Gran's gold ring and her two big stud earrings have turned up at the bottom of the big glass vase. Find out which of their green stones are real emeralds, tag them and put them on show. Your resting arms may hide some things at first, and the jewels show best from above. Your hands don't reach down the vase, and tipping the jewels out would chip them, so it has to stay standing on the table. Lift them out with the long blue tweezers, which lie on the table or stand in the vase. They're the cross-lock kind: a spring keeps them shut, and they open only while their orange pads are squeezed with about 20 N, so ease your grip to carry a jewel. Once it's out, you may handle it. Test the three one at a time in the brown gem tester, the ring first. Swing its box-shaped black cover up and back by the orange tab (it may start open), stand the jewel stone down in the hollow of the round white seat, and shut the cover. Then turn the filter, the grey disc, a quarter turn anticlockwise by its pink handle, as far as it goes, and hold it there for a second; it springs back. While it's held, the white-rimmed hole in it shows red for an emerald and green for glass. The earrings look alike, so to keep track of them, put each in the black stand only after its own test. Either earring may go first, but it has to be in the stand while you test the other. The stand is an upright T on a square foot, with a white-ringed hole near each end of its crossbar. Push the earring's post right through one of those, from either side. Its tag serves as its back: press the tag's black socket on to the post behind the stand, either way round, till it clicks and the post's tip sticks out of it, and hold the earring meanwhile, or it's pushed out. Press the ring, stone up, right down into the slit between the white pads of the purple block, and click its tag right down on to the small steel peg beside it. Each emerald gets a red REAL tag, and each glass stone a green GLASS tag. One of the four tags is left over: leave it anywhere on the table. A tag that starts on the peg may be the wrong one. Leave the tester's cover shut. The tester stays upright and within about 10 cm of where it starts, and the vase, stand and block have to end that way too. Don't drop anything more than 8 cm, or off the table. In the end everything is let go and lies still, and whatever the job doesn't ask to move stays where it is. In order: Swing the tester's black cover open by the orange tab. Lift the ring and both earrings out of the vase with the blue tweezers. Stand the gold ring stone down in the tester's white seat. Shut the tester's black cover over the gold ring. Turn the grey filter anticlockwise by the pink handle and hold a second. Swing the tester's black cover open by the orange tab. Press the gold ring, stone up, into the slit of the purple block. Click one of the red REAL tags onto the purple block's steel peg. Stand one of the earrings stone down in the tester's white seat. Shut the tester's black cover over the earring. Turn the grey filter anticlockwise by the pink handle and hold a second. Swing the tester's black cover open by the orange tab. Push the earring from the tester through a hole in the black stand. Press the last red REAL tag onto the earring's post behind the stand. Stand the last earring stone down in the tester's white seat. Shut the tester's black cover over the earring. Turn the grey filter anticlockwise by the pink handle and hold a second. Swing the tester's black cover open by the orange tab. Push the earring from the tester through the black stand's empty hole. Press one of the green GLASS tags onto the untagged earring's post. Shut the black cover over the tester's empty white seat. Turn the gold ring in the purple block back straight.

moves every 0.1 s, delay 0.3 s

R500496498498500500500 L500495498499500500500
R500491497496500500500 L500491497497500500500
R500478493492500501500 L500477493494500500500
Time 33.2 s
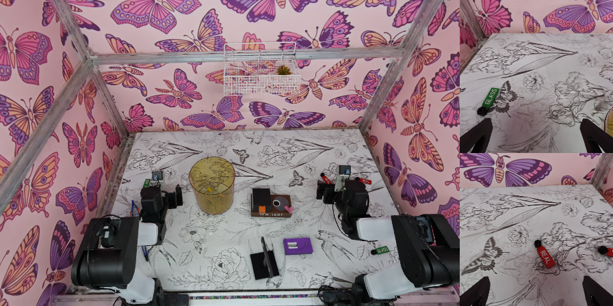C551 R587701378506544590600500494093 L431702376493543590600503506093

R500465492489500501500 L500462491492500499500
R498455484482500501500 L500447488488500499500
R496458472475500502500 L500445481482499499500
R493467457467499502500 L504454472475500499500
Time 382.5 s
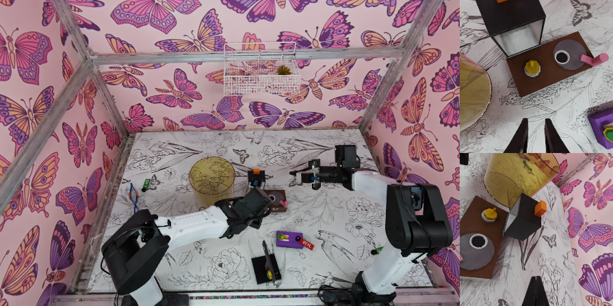C551 R547688379414539532498434575000 L512699350526579556592498460018

R500502498 L506498518504498500500
R500502499 L505498517504498500500
R500502499 L504499516503498500500
R500503499 L504500516503498500500
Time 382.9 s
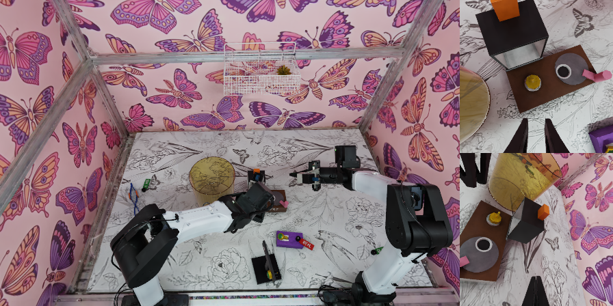C551 R546688378412538530498435576000 L514699356526577558593497462018

R500503500 L504500516503498500500
R500502500 L502500513503499501500
R500502500 L501500511
R500502500 L501499509
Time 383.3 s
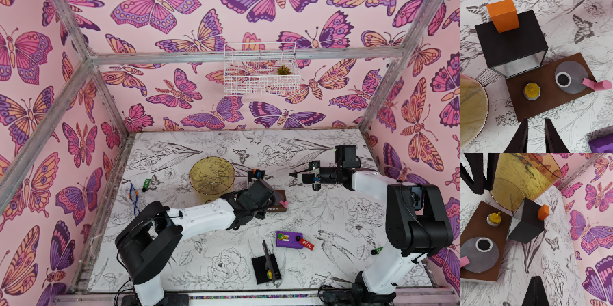C551 R546688378412538530498435576000 L515699359526576559593497463018

R500502500 L501499508
R500502500 L501499508
R500502500 L501500508
L500500506
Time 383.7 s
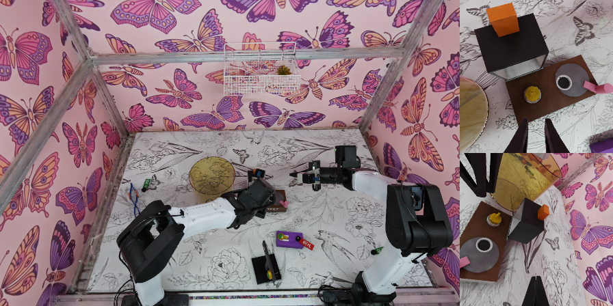C551 R546688378412538530498436577000 L516699359526576560593497463018

L500500504
L500500502
hold
hold
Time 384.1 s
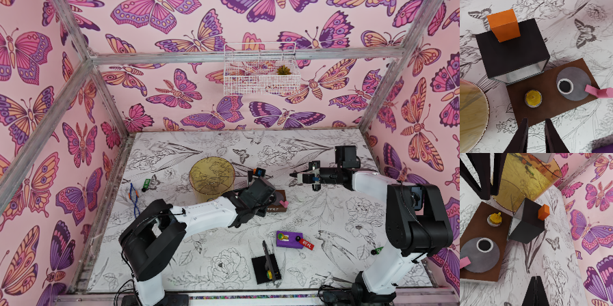C551 R546688378412538530499436577000 L516700361525575561593499464018

hold
hold
L500503503500499500500
L501506505
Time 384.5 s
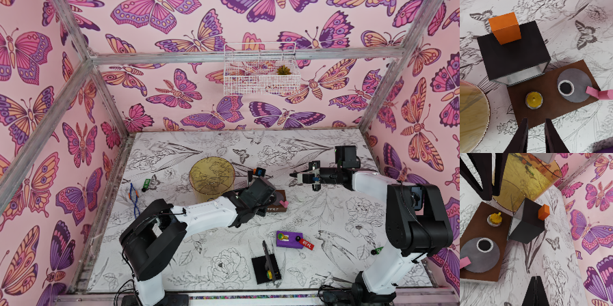C551 R546688378412538530499436577000 L516699361525575561593499464018

L502511509500497500500
L502513511500497500500
L502512511500497500500
L501507508
L502504507
L503503506
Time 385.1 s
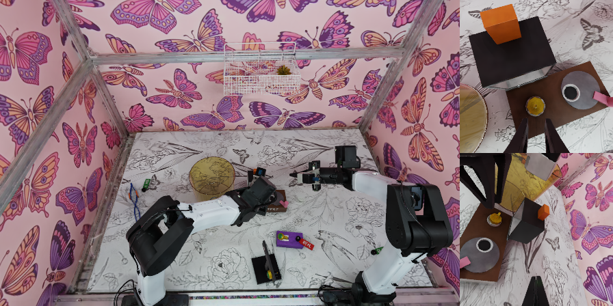C551 R546688378412538530499436577000 L516703364522576562594500465018

L503505506
L502507506
L502507505
L503506504
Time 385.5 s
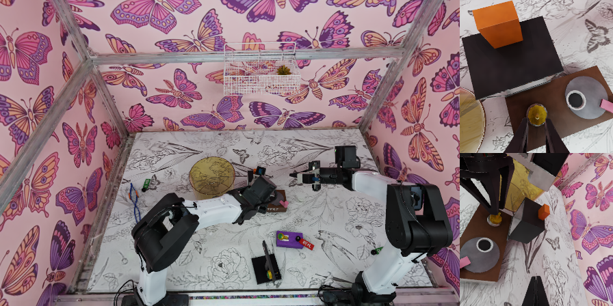C551 R546688378412538530499436577000 L517705367522575562594500467018

L503503502
L502501501
hold
hold
